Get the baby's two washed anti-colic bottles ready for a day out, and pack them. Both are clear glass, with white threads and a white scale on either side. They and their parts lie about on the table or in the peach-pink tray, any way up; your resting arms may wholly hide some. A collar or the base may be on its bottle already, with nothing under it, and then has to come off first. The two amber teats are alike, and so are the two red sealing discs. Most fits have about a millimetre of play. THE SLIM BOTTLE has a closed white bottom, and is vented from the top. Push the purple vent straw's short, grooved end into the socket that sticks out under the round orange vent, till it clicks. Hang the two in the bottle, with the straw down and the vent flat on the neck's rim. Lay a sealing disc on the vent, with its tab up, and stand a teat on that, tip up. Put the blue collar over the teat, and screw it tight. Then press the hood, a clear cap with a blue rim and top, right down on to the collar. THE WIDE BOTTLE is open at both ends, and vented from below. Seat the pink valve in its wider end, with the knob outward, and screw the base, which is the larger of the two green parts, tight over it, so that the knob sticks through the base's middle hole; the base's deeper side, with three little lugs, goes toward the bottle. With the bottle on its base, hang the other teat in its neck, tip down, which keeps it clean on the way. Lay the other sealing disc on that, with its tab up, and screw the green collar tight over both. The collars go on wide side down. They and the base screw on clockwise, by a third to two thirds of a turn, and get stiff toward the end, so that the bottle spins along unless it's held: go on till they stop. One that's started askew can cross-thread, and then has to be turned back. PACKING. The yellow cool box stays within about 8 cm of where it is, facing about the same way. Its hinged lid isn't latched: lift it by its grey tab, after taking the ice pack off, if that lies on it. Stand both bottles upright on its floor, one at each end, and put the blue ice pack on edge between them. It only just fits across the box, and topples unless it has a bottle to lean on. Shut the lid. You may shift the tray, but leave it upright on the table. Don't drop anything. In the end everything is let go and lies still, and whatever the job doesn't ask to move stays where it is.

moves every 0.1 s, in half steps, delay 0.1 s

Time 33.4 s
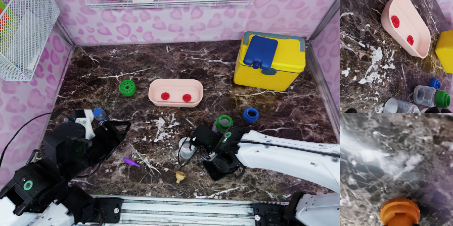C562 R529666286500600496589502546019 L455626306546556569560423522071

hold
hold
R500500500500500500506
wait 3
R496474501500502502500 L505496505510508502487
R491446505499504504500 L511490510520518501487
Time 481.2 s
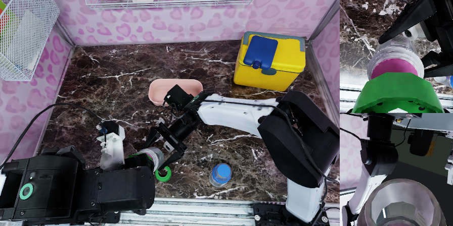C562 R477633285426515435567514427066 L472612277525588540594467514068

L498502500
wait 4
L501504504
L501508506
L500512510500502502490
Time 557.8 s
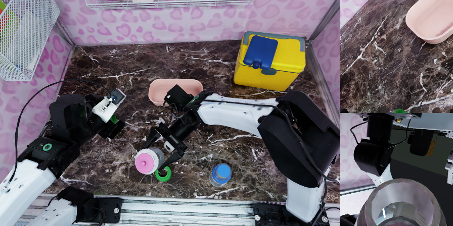C562 R477633286426515434567514427066 L446627327525562575569543441085

hold
hold
L498506502489500506506
L493512503478500513506
L491520503467500519500
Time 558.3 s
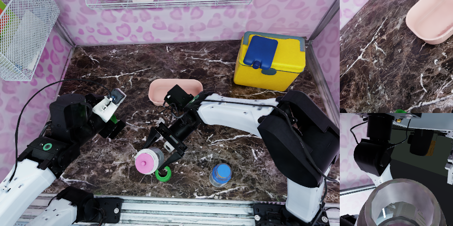C562 R477633286426515434567514427066 L446627328525563574569543441089

L488528498460500524500
L485536492453502529500
L480542487448502532500
L480544485446502532500
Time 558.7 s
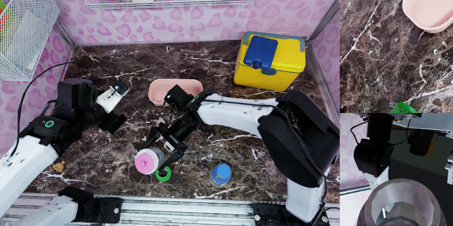C562 R477633286426515434567514427066 L446628331518576563566538435090

L479544478446504534500
L478544476444504533500
L476542474444504533500
L474542473442504533500
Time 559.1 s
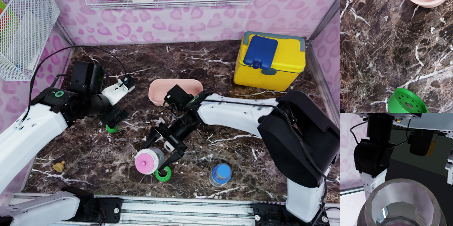C562 R477633286426515434567514427066 L445632333507590544561531427090

L475540470442504533500
L475538468442504533500
L473536465440504533500
L471534465440504535500
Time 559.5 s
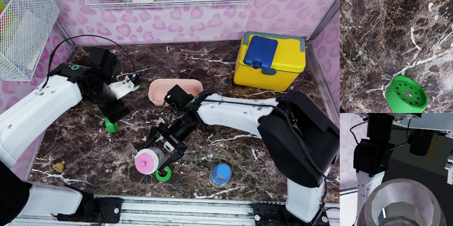C562 R477633286426515434567514427066 L444637335495597522558521421090

L471532465440504533500
L474524459451504527500
L474518457453504525500
L474514457453504525500
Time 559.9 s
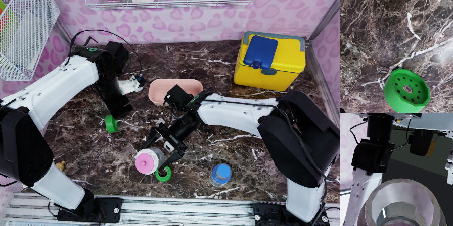C562 R477633286426515434567514427066 L443641337483599503556512418090

L477512466458502524500
L477516464456502521500
L476514460456502521500
L478510462460502520500
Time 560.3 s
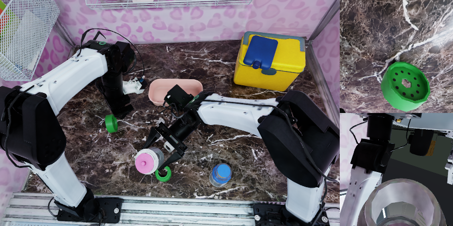C562 R477633286426515434567514427066 L442643338476597491555506417090

L478506462465502519500
L480502460469502515500
L482498463474500512500
L484498463478500511500
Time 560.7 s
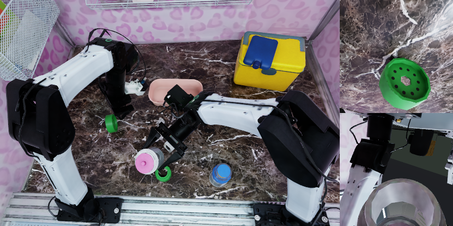C562 R477633286426515434567514427066 L441644338472594484554502416090

L485500465478500509500
L485500465480500509500
L487500469481500507500
L490498476485500506500
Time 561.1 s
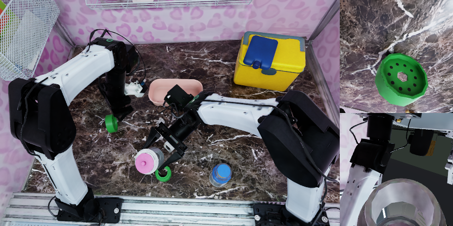C562 R477633286426515434567514427066 L440645336470593479554499416090

L493496483491500505500
L496496489
L497498495
hold
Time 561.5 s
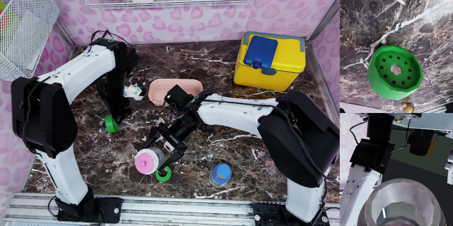C562 R477633286426515434567514427066 L439645334468591475554496416090

hold
hold
L496510497500514500500
L493520495500530500500
L491530494500544500500
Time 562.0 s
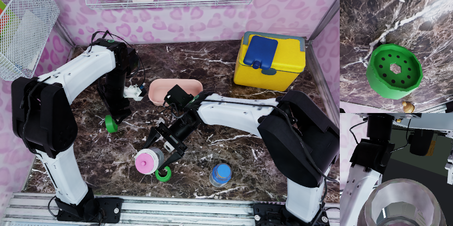C562 R477633286426515434567514427066 L439646333466590474553495415090

L492528501505552497500
L492522511509554493500
L493522517511552494500
L493522521511540494500
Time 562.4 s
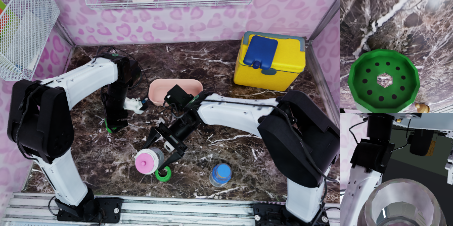C562 R477633286426515434567514427066 L437652328460589478533491406090

L495524521511528496500
L495522521511518496500
L495520519511512496500
L495512515511508496500
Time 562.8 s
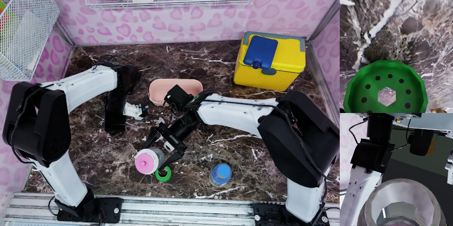C562 R477633286426515434567514427066 L435656328458589483521492403090

L496510514509506495500
L494510513509504495500
L492510513509502495500
L492508511507502495500
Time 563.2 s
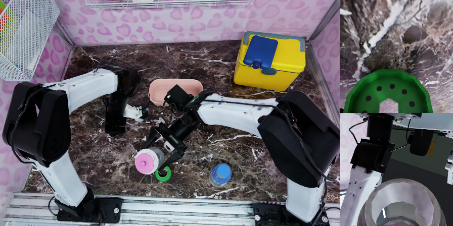C562 R477633286426515434567514427066 L435659329458590485519492402090

L494506511507502497500
L494508511507502497500
L494506509507502497500
L495504507505502497500
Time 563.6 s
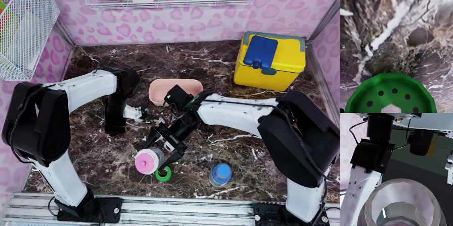C562 R477633286426515434567514427066 L434660329459590486519493402090

L496502510505502497500
L496500510505502497500
L497500508505502497500
L497500508505502497500
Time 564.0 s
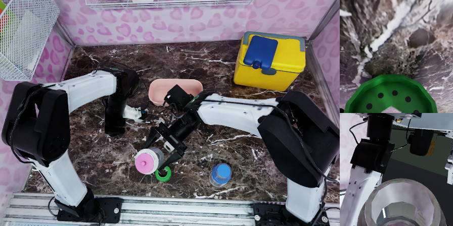C562 R477633286426515434567514427066 L434661329459590486519493402090

L499498506
L501496506
L501494504
L500496502
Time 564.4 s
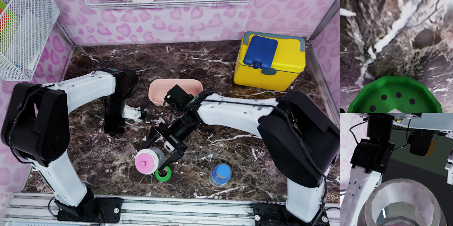C562 R477633286426515434567514427066 L434661330459591487518494402090

hold
hold
L500500498500500500460
L500500498500500500460
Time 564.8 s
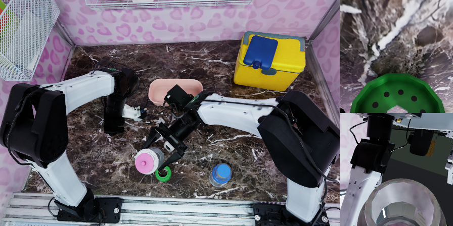C562 R477633286426515434567514427066 L434660330460591488518495402081

L500500498500500500460
L502500500500500500460
L502500500500500500460
L502500500500500500460
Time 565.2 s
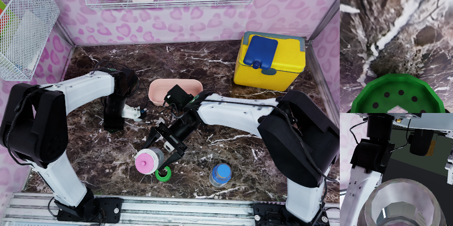C562 R477633286426515434567514427066 L434661330460591488518495402068

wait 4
L502482500501500496490
L502466500503498494490
L502456498507496485490
L504452499510494475490
L502462498512490465490
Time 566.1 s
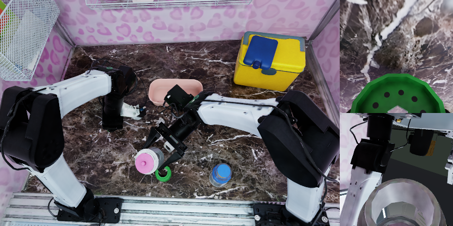C562 R477633286426515434567514427066 L434656330463592491519498402068

L505478495513490458490
L509492491512490453490
L517496497516492450490
L523494506521492447490
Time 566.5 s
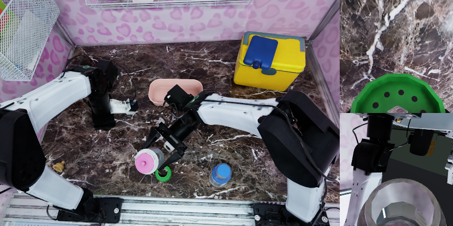C562 R477633286426515434567514427066 L431651328480598496526502403068

L525492510523492445490
L526490512523492443490
L526490514525492443490
L528492517525494443490
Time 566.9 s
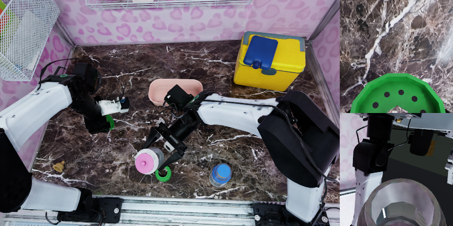C562 R477633286426515434567514427066 L430650326503600505535503406068

L530492517527494444490
L529496521530494442490
L529498521530494442490
L529500523532494442490
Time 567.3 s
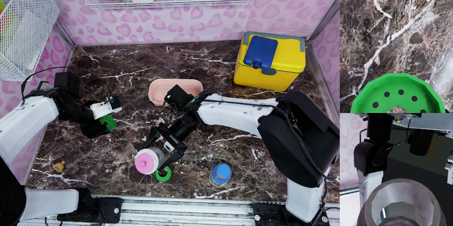C562 R477633286426515434567514427066 L430651325526595515543502410068

L528500525534496443490
L528498527536496443490
L526494528538494443490
L523490530540494442490
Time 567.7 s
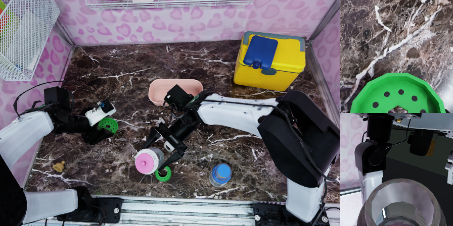C562 R477633286426515434567514427066 L431655324547584526551499414068

L522488530540494442490
L520488529540494444490
L520492528537494445490
L516496525532496452490
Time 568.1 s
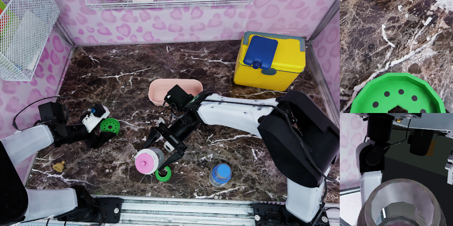C562 R477633286426515434567514427066 L432658324562567540557497418068

L512496524531496460490
L510490526527500470490
L509490522522502477490
L505490521519502483490
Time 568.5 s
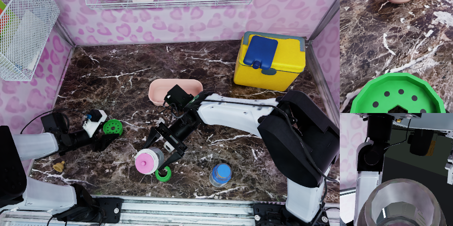C562 R477633286426515434567514427066 L433662324570553548559495420068

L504496513514502486490
L505500507512502488490
L507500507510502489490
L505500505508502489490
